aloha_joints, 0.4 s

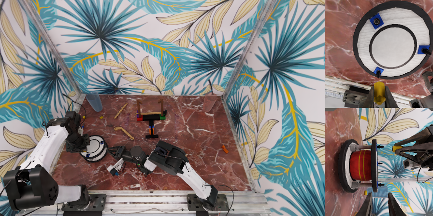R joints 62 137 62 75 -13 -91, 239 217 91, 27 96 0, 0 0 100, 26. L joints 7 79 64 -74 0 -13, 222 334 143, 0 1 -100, 35 -94 -1, 15. Camera -110 -60 911, 63 -2 -78, 0 -100 2
[0.128, 1.373, 1.113, -1.299, 0.001, -0.227, 0.16, 1.074, 2.386, 1.085, 1.306, -0.219, -1.589, 0.27]

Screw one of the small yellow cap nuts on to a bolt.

[0.129, 1.353, 1.040, -1.247, 0.003, -0.389, 0.00, 1.074, 2.386, 1.085, 1.306, -0.219, -1.589, 0.28]
